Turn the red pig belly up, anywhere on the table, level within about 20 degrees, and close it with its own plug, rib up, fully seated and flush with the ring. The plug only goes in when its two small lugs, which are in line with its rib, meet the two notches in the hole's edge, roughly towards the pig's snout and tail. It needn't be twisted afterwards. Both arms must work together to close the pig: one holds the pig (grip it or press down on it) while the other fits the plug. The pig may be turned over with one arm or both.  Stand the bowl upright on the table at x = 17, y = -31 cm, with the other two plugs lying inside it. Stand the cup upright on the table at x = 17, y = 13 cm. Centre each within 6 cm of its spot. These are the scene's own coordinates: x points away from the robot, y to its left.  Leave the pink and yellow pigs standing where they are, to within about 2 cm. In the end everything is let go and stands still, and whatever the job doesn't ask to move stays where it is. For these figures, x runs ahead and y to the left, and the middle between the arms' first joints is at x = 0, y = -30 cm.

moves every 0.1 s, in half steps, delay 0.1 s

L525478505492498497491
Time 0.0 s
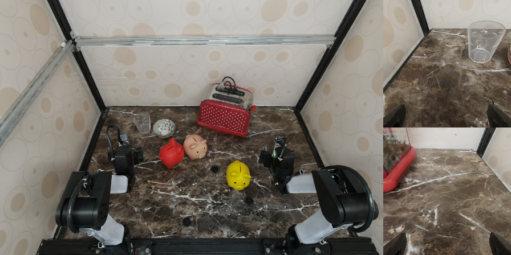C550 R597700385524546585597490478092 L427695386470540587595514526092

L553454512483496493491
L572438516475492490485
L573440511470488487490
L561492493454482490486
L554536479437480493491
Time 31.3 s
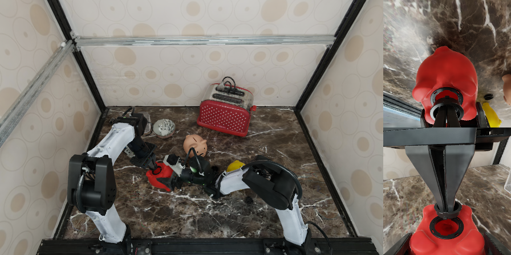C550 R469693356408526530531501595077 L462690359529595491548494588001

R501504498 L509494494
R501504498 L509494494
R501504498 L509494494
R501504498 L509494494
R501504498 L509494494
R500504500 L507494493
R500504500 L505496493
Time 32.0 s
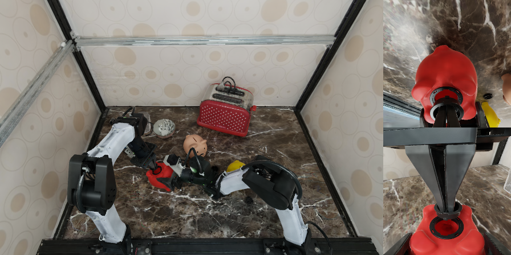C550 R470693356408526530531500595077 L463690359531595491547494588001

R500504500 L502496494
R500504500 L502496494
R500504500 L501496496
L501496496
L499496494
L499496494
R500504500 L501496496
R500504500 L501496496
L499496494
L499496494
L502502494
L505508493
L506510492
L507512493
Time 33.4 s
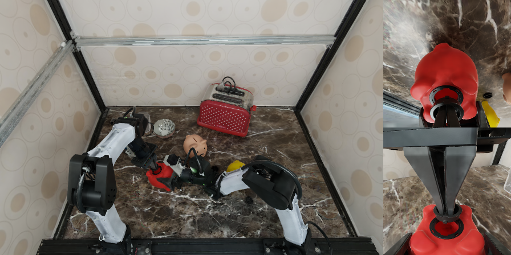C550 R470693356408526530531500595077 L464691358531595489547494588001

L507512497
L506510499
L504506501
hold
hold
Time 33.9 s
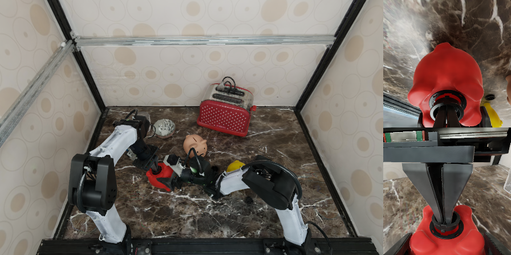C550 R470693356408526530531500595077 L465693358531595489547494588001

hold
hold
hold
hold
hold
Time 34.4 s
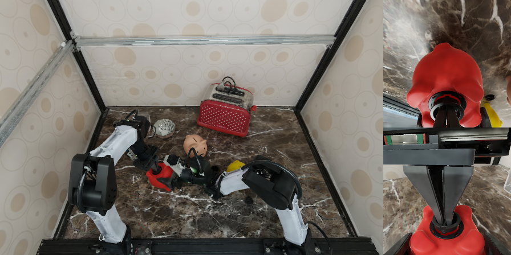C550 R470693356408526530531500595077 L465693357531594489547494588001

hold
L500500500
L503504499
L503506499
L503508499
L503508499
L504508501
L502504501
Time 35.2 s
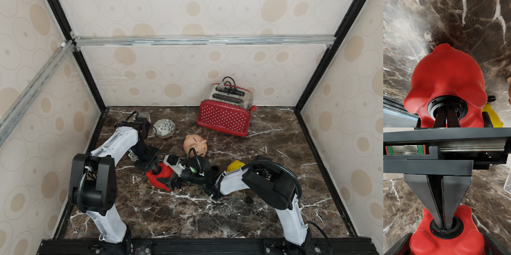C550 R469693356408526530531500595077 L466695357531594490547494588001

hold
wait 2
L501504498
L503508499
L503510499
L503510499
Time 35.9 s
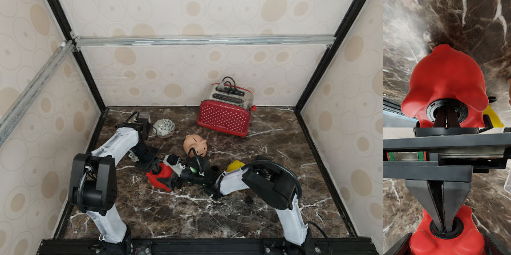C550 R469693356408526530531500595077 L466696357531595490547494588001

L503508499
L503508499
L503508499
L503508499
L503508499498500499514
L503508499498500499507
L504508498
L502508497
L502508497
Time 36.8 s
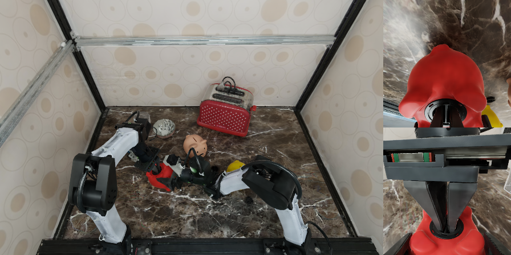C550 R469693356408526530531500595077 L466696358532594491546493588006

L502508497
L502508497
L502506497
L502506497
L500492500
L496478502
L485452507
L473426511499498502500
L465422522504502505500
L461432532508504510500
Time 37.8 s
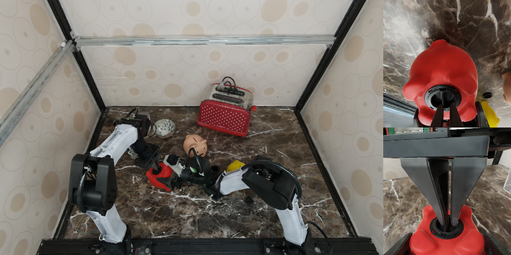C550 R469693356408526530531500595077 L465688360532594492546492588006

L467460548516510519506
L472484566522514525506
L477498555519512522500
L476500571525514524505
L477498583531516526505
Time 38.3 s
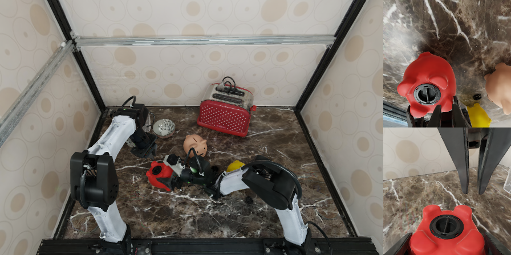C550 R469693356408526530531500595077 L462685368524597500551488585012

L476496602538518529508
L475496614542518531506
L474496616543518532509
L473492620545518533506
L470492620545518533508
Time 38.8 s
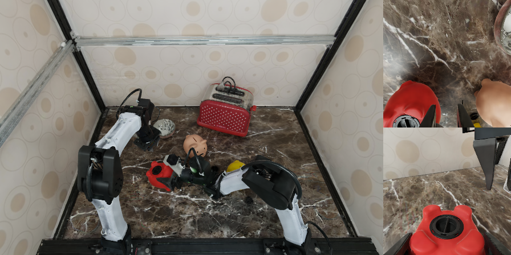C550 R469693356408526530531500595077 L460688384510598516561481577025

L471488623546518532505
L473486624548518533508
L473484627548518533506
L476482627548518533508
L475480621546516532506
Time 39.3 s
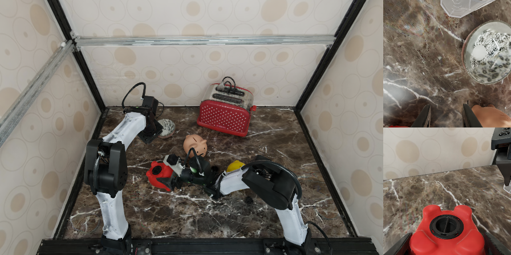C550 R469693356408526530531500595077 L458691401498593536573477565036

L478476599538512526500
L480484578531508522500
L484494562525506517500
L484502552519506515500
L484510540513504514500
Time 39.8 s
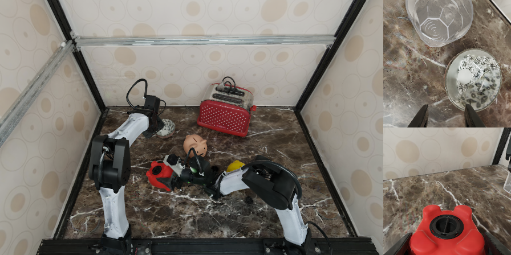C550 R469693356408526530531500595077 L456693412493587549578475557039

L485514533509502511500
L485512529509502508500
L485508526509500508500
L485508526509500508500
L485508526509500508500
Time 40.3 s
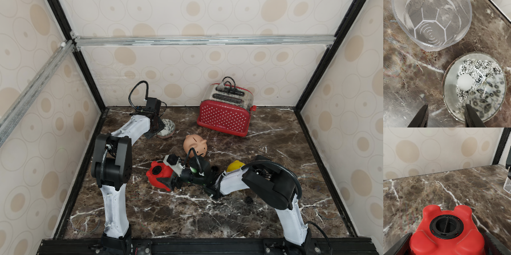C550 R469693356408526530531500595077 L456697414492586550580475555039

L483508525507500507500
L482504522507500507500
L482498522507498507500
L484494520507498507500
L484494520507498507500
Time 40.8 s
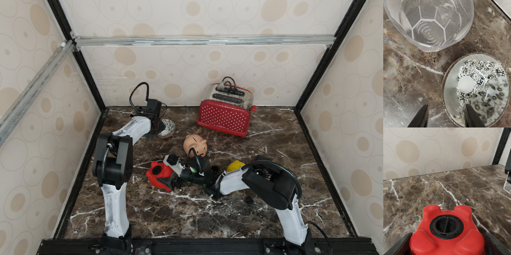C550 R469693356408526530531500595077 L457699414492586550580475555039

L482492519507498507500
L482492519507498507500
L482494519507498507500
L482494519507498507500
L482494519506498509500
L480494518504498508500
L481494516504498508500
L483492517505498506500
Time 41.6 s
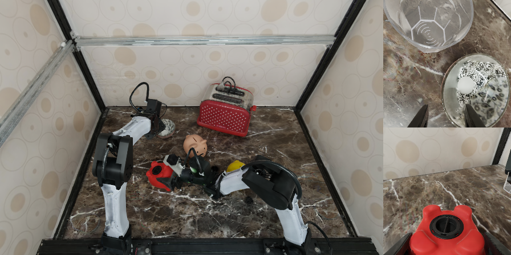C550 R469693356408526530532500595077 L457699415492586550580475555039

L483490517507498507500
L483490517507498507500
R500500500 L482494534510498507500
R500498500 L482498551513498506500
R501500498498500496490 L476510556513498506500
R504504498496500495490 L472512558513498506500
R504504498 L474510552513498506500
R501502498 L472506551513496506500
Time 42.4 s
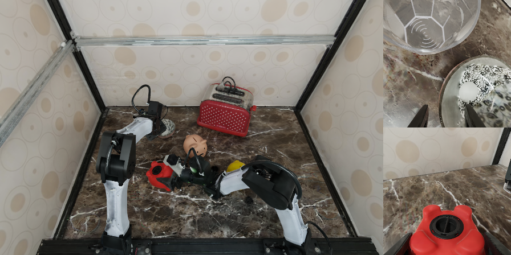C550 R469693356408526530531500595077 L457706418492587549580476555039

L475496546514498505500
L478488543514498505500
R501502498498500496515 L478480539514498505460
R501502498498500496515 L478478536514498505460
R501502498498500496514 L477480533511498505481
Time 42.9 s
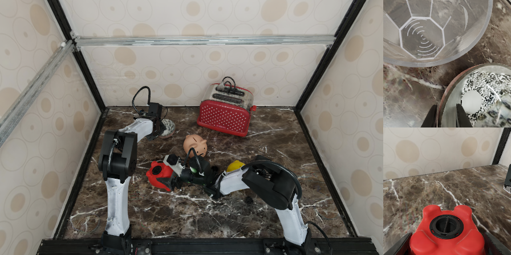C550 R470696355410530530532502595090 L456709420492586550580476554005

R497482501 L480478532511498505500
R497482501 L480478532511498505500
R497482501505500503500 L480478532511496505500
R497448501507500507500 L482440541520496502496
R497414501511500512500 L485400550529496500496
R499368502510498514500 L485354546532496500496
R496368502513498516500 L485356546532496500496
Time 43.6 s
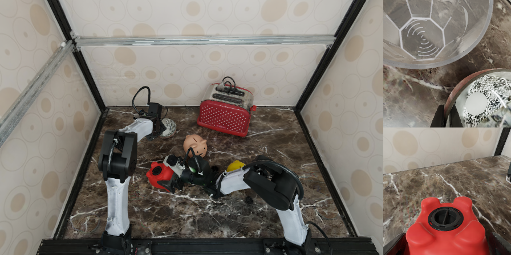C550 R471696355411534529532503595091 L456708420492586550580476554005

R491374506517500521500 L485364543532496500496
R484346509517498524500 L485336536532498500496
R485364511517498521500 L483358532526498501496
R504356512519498522500 L497358508527506499496
R524360511519498522500 L510364485526514498496
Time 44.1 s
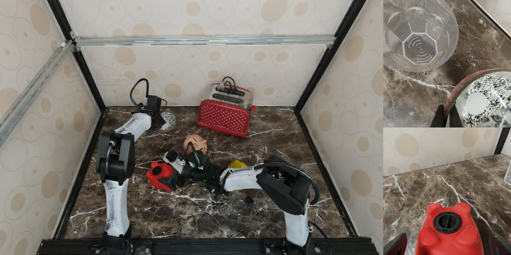C550 R472686354411536529532504595091 L456695421492584554580473553005

R539376507516496519500 L519372465523518499496
R561400510515496513496 L522384457522522500496
R575422508515494510500 L530398453522526500496
R578434503516492509500 L532408449519528501496
R579436501517490507500 L530408450519530501496
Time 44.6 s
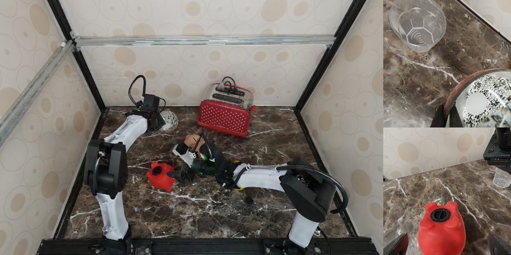C550 R486680356412539529534506594088 L461685408500583555586472542005

R577430497519490508500 L528406452522530500496
R573428497520488509500 L528406452522528500496
R573432492522488508493 L531408448522528500496
R576438489522488508493 L534410448520530499496
R572442487520488506500 L531416448520528499496
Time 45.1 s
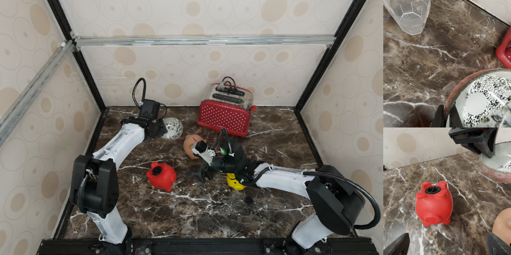C550 R503679355414543527533506594082 L467678394509582556592472526005

R573444482521488505500 L531424448518528498496
R571444481521486505500 L534432448518528498496
R574450478521486505500 L535438449517528500496
R575452476520486502495 L540446450518530498496
R574456473520486502495 L541450451517530497496
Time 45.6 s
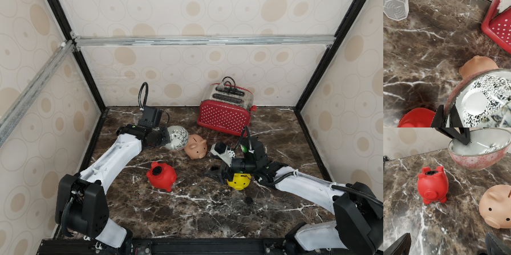C550 R521678353416547526533506594080 L474674379519582554596472509005

R571458474520486502500 L541456455517528497496
R573456475522484500500 L547462460519528494496
R575454476523484499500 L552468463522528493496
R569450477523484499500 L554468471523528491496
R567450476523482499494 L559470478524528490496
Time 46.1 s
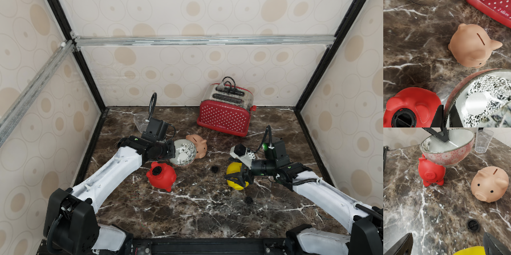C550 R539677349419552526533506594077 L482677365527584547596473492005

R567450476524482500494 L563470483525526488496
R569452477526482498500 L566476482526526487496
R566466475521482498500 L568478479526526487496
R562478477518480498500 L571478481525526485496
R555490480516480499500 L571474486526524484496
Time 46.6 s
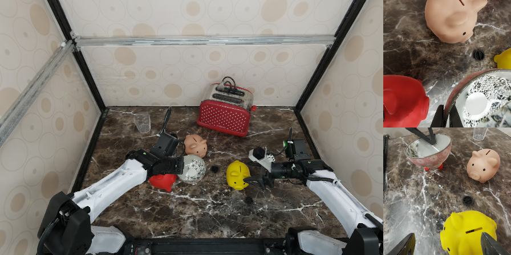C550 R555677345421557524533506594072 L492685353535584541593473475005

R545506477514480497500 L568480489523524484496
R535512473517482497500 L568488489520522485496
R531516473518484495500 L570494487517522485496
R522512481519486496500 L562488499517518485496
R519534484518486495500 L563494497516518487496
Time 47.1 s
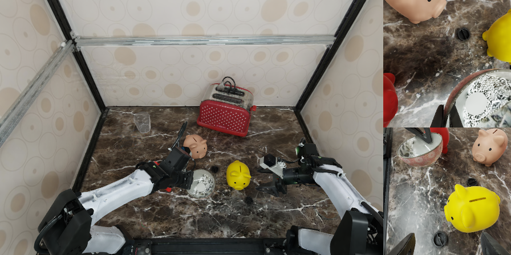C550 R565684339422561518528509595072 L501693343541584535588473461005

R517552485520488492500 L565498494516518487496
R518558491521490490500 L567498490515520486496
R518562495522492489500 L555500504516514484496
R517564504525492488500 L544500521517506483496
R513562506525492488500 L538496529517504483496
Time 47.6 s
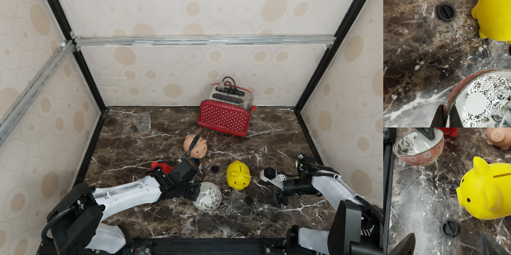C550 R567697332423563513525511596072 L507701337543585529584474453005

R506562512525492488500 L539490532517502483496
R501560520527492489500 L538484533517502483496
R493554527527494492500 L536480532517502483496
R488546535528494495500 L533478533517502483496
R493522542528496495500 L532478532516502484496
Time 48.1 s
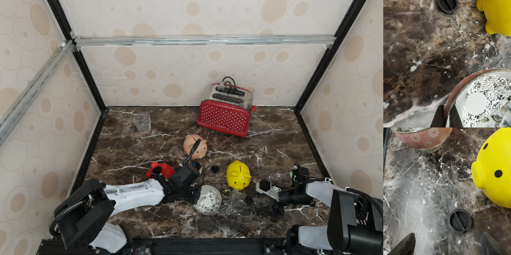C550 R566711328425566510522511597072 L508707337544585529584474452005

R499504543527498497500 L533476530516502484496
R503492541526500498500 L533476530516502484496
R502490533521498498500 L533476530516502484496
R501490527518498498500 L515490520512502494528
R500490524517498500500 L496508512507500505528
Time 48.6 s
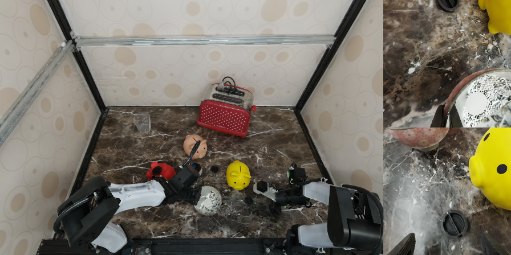C550 R566712330426566513523507597072 L509709338545584530583473452011

R499490523517498500500 L495508511505500506520
R499490523517498500500 L495504511505500506500
R499490523517496500500 L505466518511500498500
R500490522517496500500 L511434522515500493500
R500490522517496500500 L511436522515500493500
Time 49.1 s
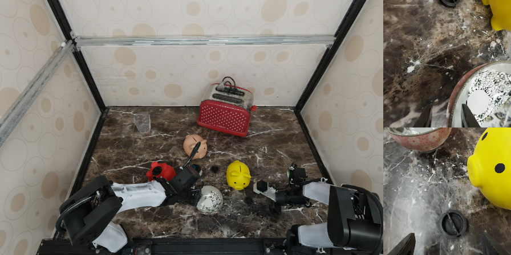C550 R566713331427567513523507597072 L508710337544585529583473452031

R500490522517496500500 L511412527515500493500
R500490522517496500500 L506398526512500496500
R500490522517496500500 L503390524512500496500
R498490520517496500500 L484400545513494499500
R498490518514496500500 L464424563514490505500
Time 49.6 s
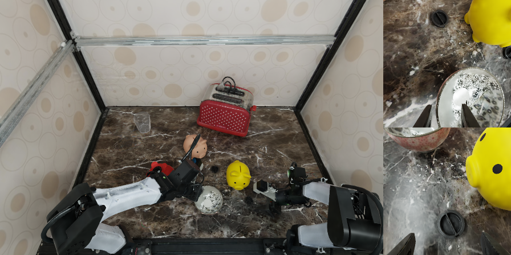C550 R566713332427566515523504597072 L509695338547582532582472450031

R498490513512498501500 L455444569512488508500
R498490511509498501500 L452462576509488511500
R499490509507498500500 L455476583510490514500
R497490508506498502500 L452488591509490516500
R497490508506498502500 L451486592510490514500
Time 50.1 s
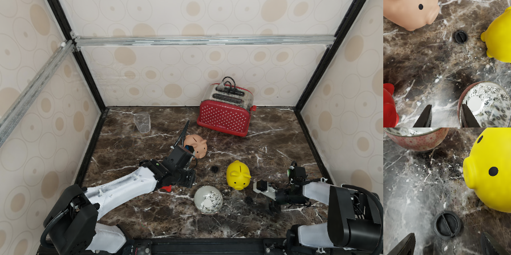C550 R566712333427566516523502597072 L500693351538585536589479459031

R497490508506498502500 L453472594514490512500
R497490508506498502500 L456460596519492508500
R497490508506498502500 L454456599519490508506
R497490508506500502500 L449460599519490511506
R499492509506500502500 L445462601518488512500
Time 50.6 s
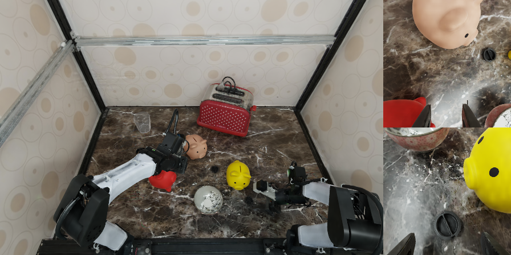C550 R566712333427566516522501598072 L490692365530586542593485466036

R498494506 L461466575515492510500
R499496504 L459466576515492510500
R498496503 L456464581515492510500
R498496503 L447462595516488511500
R498496503 L441460600518486512500
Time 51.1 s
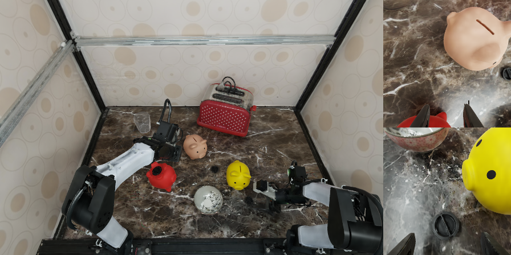C550 R566712333427566517522500598072 L483690378523586546595490472036

R498496503 L440460597518486512500
R498496503 L440462597516488511500
R498496503 L437462598515488513500
R499496502 L437462598515486513500
L440462595515486513500
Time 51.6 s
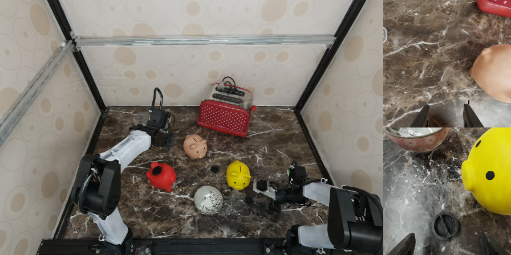C550 R566712333427566517522499598072 L473687394514584552598496480036

L438464593517486514505
L434466596514486515505
L433468594514486515500
L431468596514486515500
L429470592514486515500
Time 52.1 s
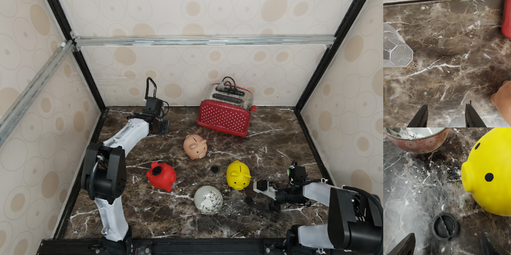C550 R565711333426566517522499598072 L464685409506582557599502488041

L430472590514486515500
L430474590514484515500
L432478589514484515500
L433478583513486514500
L448478559511488512500
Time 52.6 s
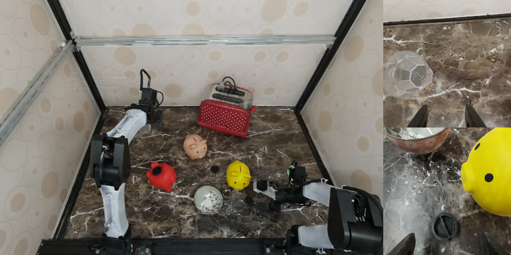C550 R565711333426565517522499598072 L456685425497579561600507496041

L455488547509492511500
L464496541508494510500
L468502546508494510500
L467502545509494508500
L468498539509494508500
